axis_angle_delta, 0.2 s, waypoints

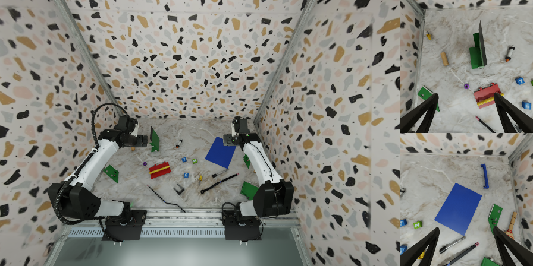R 373 -275 208, 59 -1 -81, 2 -100 3, 93. L 343 278 212, 52 4 -85, 3 -100 -2, 93. Camera -133 -52 872, 64 -3 -76, 0 -100 4

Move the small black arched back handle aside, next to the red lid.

right position: -2.6 0.3 0.0; rotation: 0.09 0.99 -0.07 7.6
left position: -1.6 -0.1 0.2; rotation: -0.25 0.93 -0.26 5.6
